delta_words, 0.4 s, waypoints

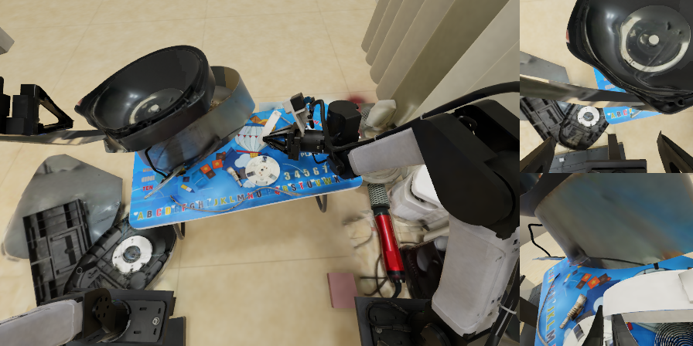R 12 461 350, -96 15 23, 27 41 87, 6. L -343 243 220, 3 90 45, 100 -1 -4, 92. Camera 542, -2 88 47, 100 2 0

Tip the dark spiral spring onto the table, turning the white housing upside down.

R right 15 up 23 near 3 tipaway 4 cw 20 tipright 2 close 6 L right 0
